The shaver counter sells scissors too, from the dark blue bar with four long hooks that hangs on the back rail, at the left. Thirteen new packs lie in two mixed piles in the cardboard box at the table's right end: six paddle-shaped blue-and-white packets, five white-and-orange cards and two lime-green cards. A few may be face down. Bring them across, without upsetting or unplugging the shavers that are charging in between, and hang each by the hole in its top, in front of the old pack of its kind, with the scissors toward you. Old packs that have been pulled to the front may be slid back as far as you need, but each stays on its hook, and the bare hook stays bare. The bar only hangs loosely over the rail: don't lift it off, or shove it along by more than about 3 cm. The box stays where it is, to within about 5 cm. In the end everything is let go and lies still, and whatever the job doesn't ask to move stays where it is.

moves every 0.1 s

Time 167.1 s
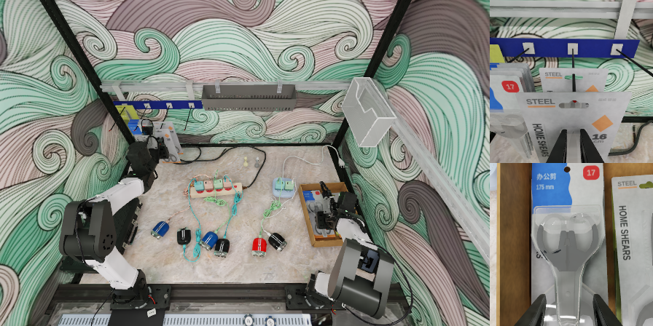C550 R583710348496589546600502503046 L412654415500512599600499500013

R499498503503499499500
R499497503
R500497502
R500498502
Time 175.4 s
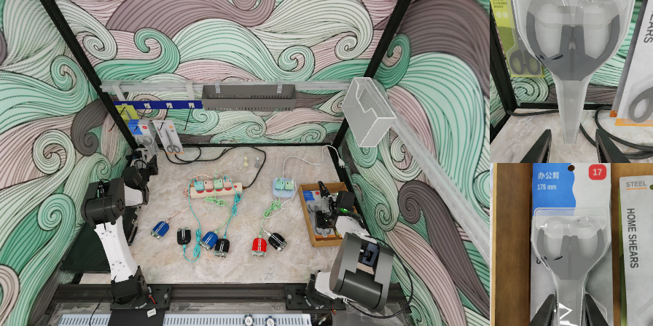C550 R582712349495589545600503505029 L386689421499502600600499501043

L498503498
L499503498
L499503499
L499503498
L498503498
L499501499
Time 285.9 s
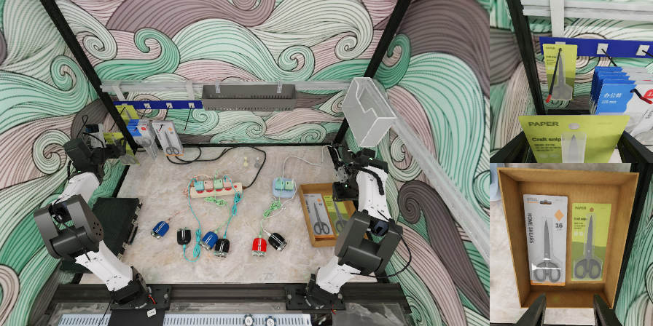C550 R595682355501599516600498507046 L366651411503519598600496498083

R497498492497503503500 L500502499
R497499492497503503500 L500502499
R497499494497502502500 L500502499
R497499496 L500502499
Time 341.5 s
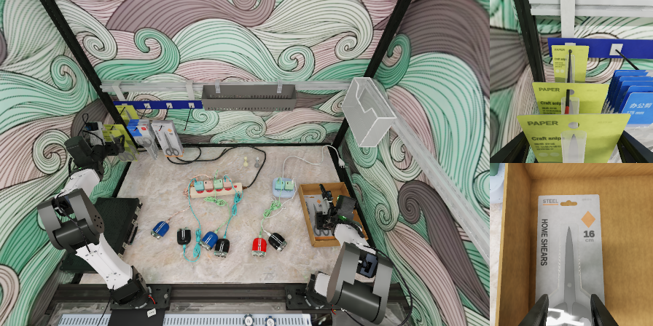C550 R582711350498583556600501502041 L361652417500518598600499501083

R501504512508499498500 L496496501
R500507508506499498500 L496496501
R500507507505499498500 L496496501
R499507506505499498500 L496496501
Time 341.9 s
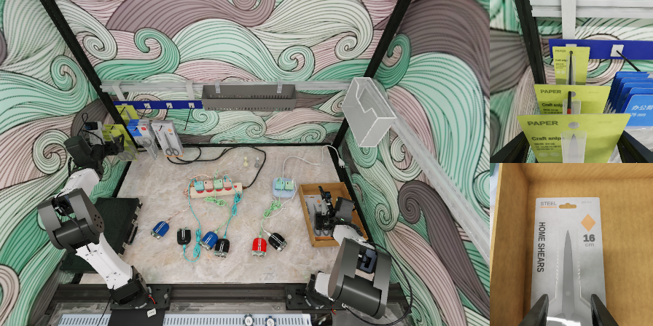C550 R583713351499581558600500502041 L360652417499517598600499501083

R499504505504499498500 L497498500
R499504505504499499500
R499503505504499499500
R499504504504499499500
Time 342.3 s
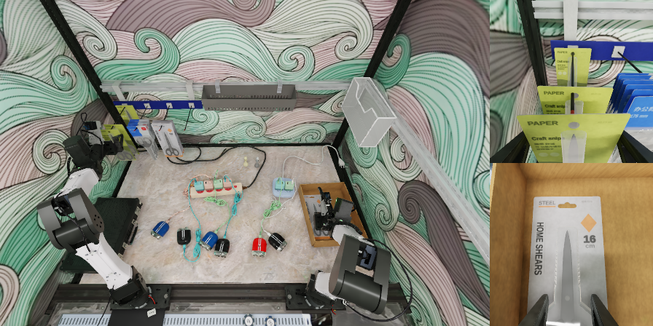C550 R583715352499581559600500502041 L360651417499517599600499501083

R499502503503499499500
R499500503503499499500
R499499504503499499500
R499499503503499499500
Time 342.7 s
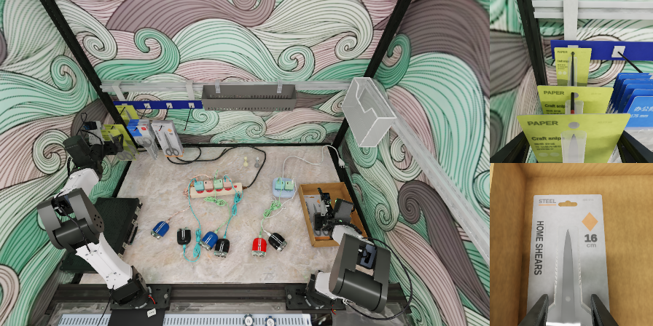C550 R583715352498581559600500503041 L360651417499517599600499501083

R500499503503499499500
R499499502503499499500
hold
hold
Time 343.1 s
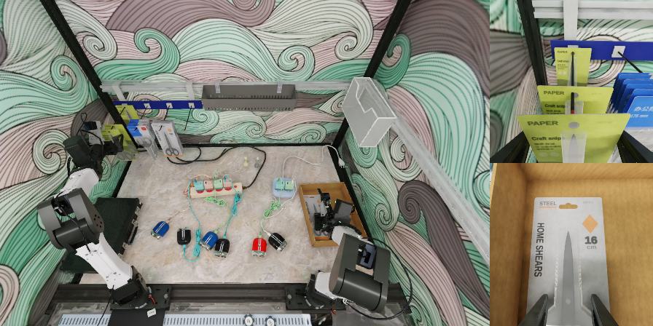C550 R582716352499579561600500503041 L360651417499517599600499501083

hold
hold
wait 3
R499501500499500500500 L500500501
R499503501 L500500502
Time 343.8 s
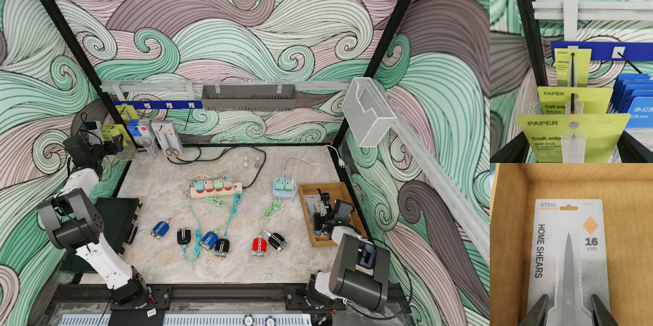C550 R582715353499579561600499503041 L360651417499517599600500501083

R499504501498500500500 L500500503
R500506500 L500499504501500501500
R501506500497500501500 L501498505
R502506500 L502499505
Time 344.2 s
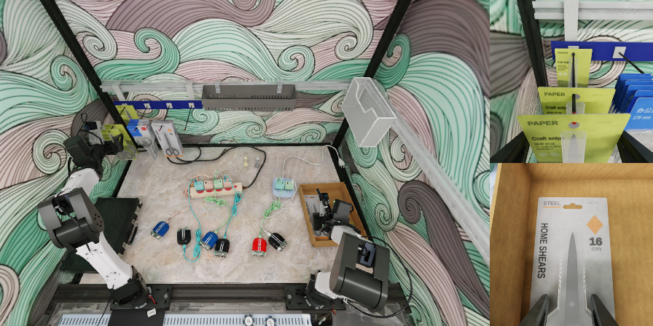C550 R581716353498580561600500504041 L359652418499516599600500501083

R502504501 L503499505500501500500
R503502501 L503499505
R503501502 L502499504
R503501502 L503499502
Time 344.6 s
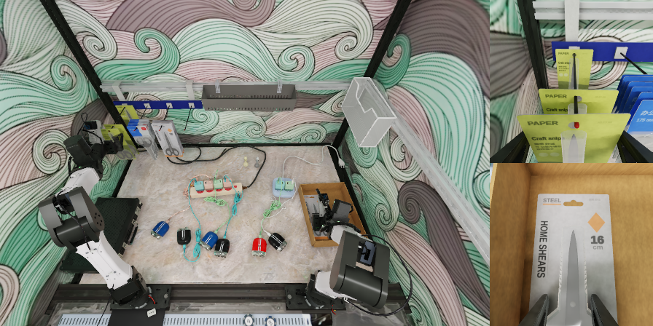C550 R581717353497580560600500504041 L359652419499516599600500501083

R502501502 L503499501
R502501501 L504499501
L503498501
L502499501
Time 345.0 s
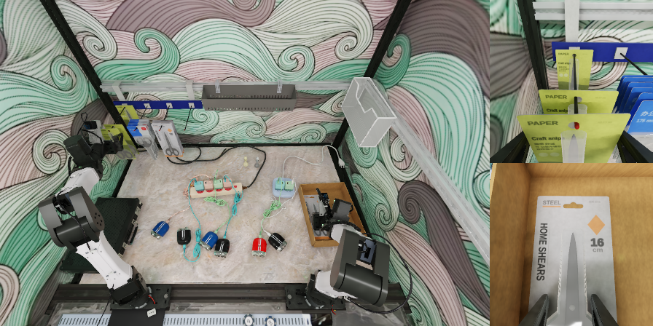C550 R581717353497580560600501505041 L359651419499515599600500501083

L503499501
L503501501
L503502500
L502501500
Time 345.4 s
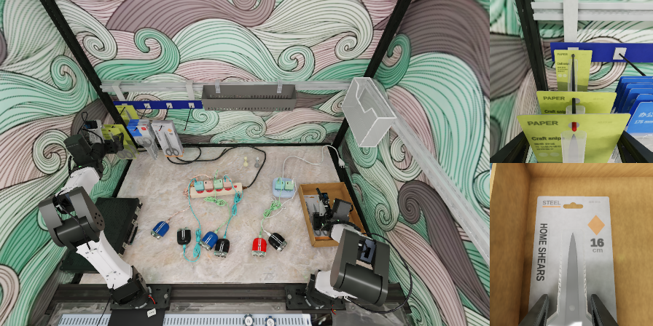C550 R581717353497580560600501505041 L359651419499516599600500501083

hold
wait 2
R501500499499501499495 L500501502
R501501499499501499495 L500503503
R501500499499501500490 L500504507
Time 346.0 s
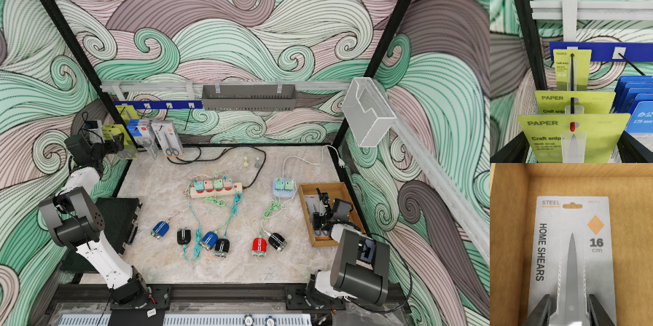C550 R582717353497580560600501505035 L360652419500516599600500500083

R501500499499501500490 L499505510500501500500
R500500499499501500490 L499505511
R500501499500500500490 L499504509
R500501499500500500490 L500503509
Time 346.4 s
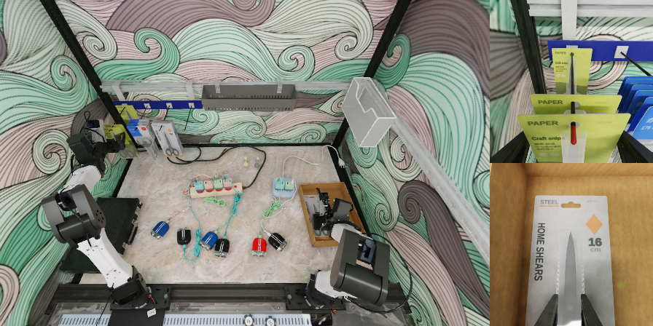C550 R582717353498581559600500504021 L360653422500516599600500500083

R500500499500500500490 L500501510501501501500
R499501499500500500490 L500502510
R499500499500500500495 L499503506
R499501499500500500495 L499503503
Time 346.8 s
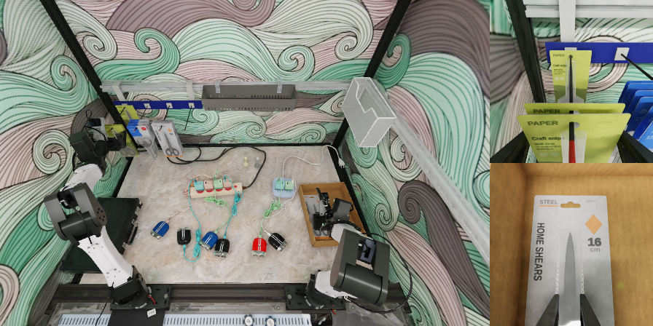C550 R582717353498581559600500504020 L360653424501516599600500499083

R499501499500500500495 L499501501
R499500499500500500505 L499502502
L499502501
L499501501
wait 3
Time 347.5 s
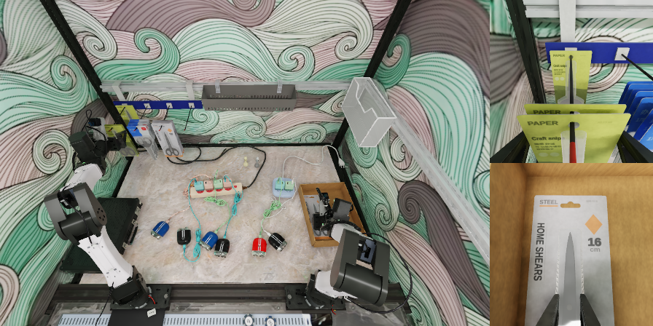C550 R582717353498581559600500504020 L360653425501515599600500499083

R499495499 L500501500500500500514
R499489499 L500501499500500500514
R500475500 L500501491500500500510
R500461502 L500501482
